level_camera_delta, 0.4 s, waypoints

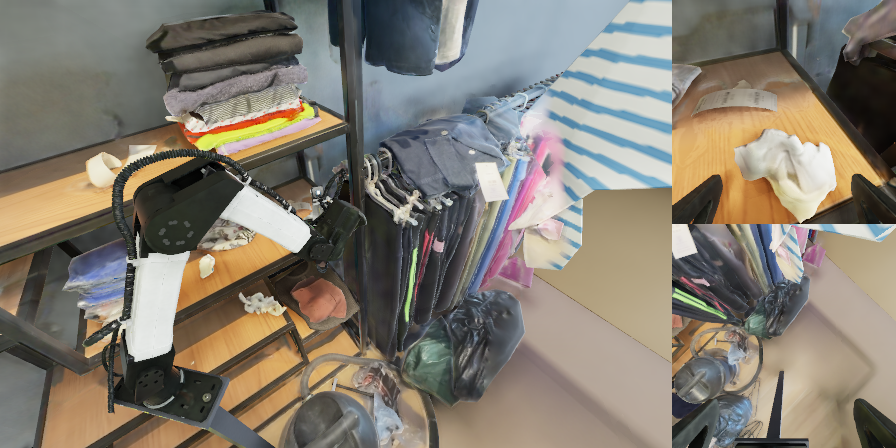R 519 245 255, 9 89 45, 97 1 -22, 94. L -89 505 560, -21 38 90, 97 2 22, 94. Camera 840, -6 68 73, 100 9 0

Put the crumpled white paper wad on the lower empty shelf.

R500500500 L492532532501500499501
